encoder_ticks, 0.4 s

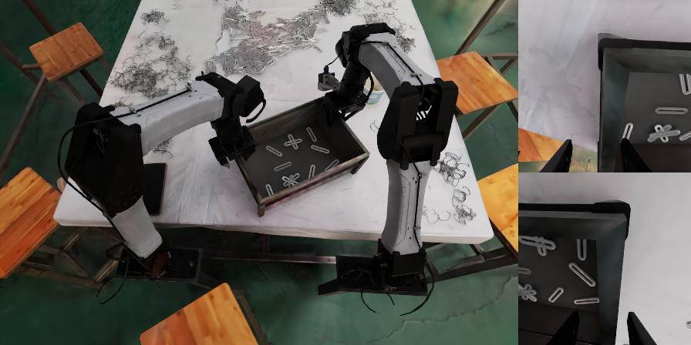R joints 11 132 120 -85 -6 -18, 409 -184 98, -13 9 -99, 46 -87 -14, 47. L joints -34 103 79 -68 3 -62, 263 96 99, -6 -2 -100, 48 -88 -1, 48. Camera -83 -5 728, 45 5 -89, 6 -100 -3
2169,3548,3416,1078,1978,1841,47,1666,3223,2949,1275,2084,1338,48

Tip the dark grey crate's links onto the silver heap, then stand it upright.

2171,3545,3390,1122,1995,1851,0,1672,3226,2922,1326,2092,1351,0
